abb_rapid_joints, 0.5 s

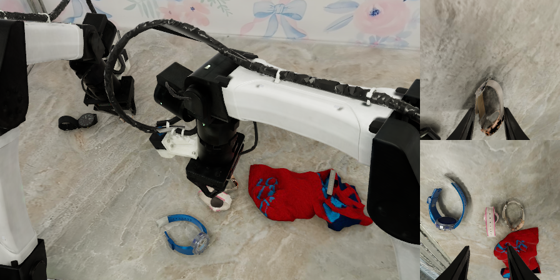R joints 57 117 101 -74 0 -17, 218 26 101, 0 0 -100, 96 -28 -1, 45. L joints -2 118 82 -42 9 -5, 427 261 23, 19 -18 -96, 0 -98 19, 35. Camera -121 -3 674, 60 7 -80, 11 -99 0
T_ROB_R: MoveAbsJ [57.0,117.4,101.3,-73.7,-0.1,-17.5], vmax, fine, tool0;
T_ROB_R: g_MoveTo 44.9;
T_ROB_L: MoveAbsJ [-2.3,118.3,82.3,-42.0,9.5,-4.9], vmax, fine, tool0;
T_ROB_L: g_MoveTo 34.8;

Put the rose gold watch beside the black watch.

T_ROB_R: MoveAbsJ [56.7,118.2,94.6,-66.2,0.0,-20.4], vmax, fine, tool0;
T_ROB_R: g_MoveTo 44.1;
T_ROB_L: MoveAbsJ [-2.2,116.8,84.0,-45.1,9.5,-4.8], vmax, fine, tool0;
T_ROB_L: g_MoveTo 52.8;
